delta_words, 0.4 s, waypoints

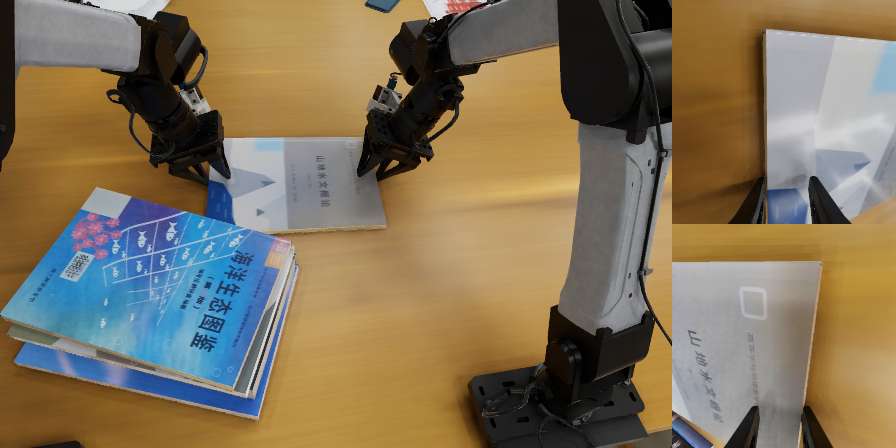R 109 547 520, -39 92 -7, 91 40 11, 32. L -134 548 493, 36 93 6, 92 -37 14, 33. Camera 567, 8 80 60, 100 -9 0

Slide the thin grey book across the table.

R right 5 up 10 away 7 tipaway 1 cw 2 close 1 L left 12 up 3 away 7 tipaway 1 tipleft 3 close 1
